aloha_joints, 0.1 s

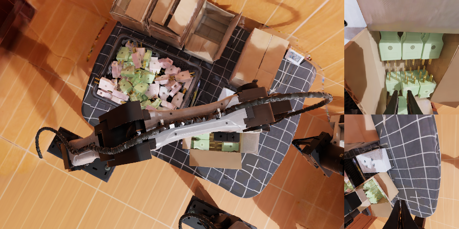R joints -27 100 79 -75 -28 -14, 297 -288 128, 12 47 -88, -21 -85 -48, 4. L joints -51 128 112 -82 4 17, 248 -91 81, -14 5 -99, -91 -39 11, 14. Camera 149 -1 784, 11 6 -99, 45 -89 0
[-0.883, 2.240, 1.963, -1.422, 0.076, 0.298, 0.15, -0.464, 1.750, 1.373, -1.305, -0.490, -0.238, 0.04]

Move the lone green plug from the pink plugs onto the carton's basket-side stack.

[-0.869, 2.251, 1.948, -1.405, 0.094, 0.326, 0.00, -0.464, 1.750, 1.373, -1.305, -0.490, -0.238, 0.04]
